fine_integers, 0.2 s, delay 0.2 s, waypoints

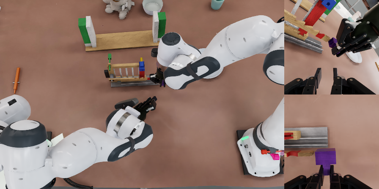R 280 -94 75, -1 3 -100, 4 -100 -3, 15. L 197 -41 77, 76 -52 -40, -13 -71 69, 27. Camera -298 -1 1232, 41 1 -91, -1 -100 -1
27976,-9428,7492,-31123,-656,159,1455,19737,-4058,7698,21313,2703,10518,2740

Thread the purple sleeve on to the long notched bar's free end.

27981,-8828,7292,-30997,-464,221,13,19790,-4115,7708,21288,2704,10498,2810
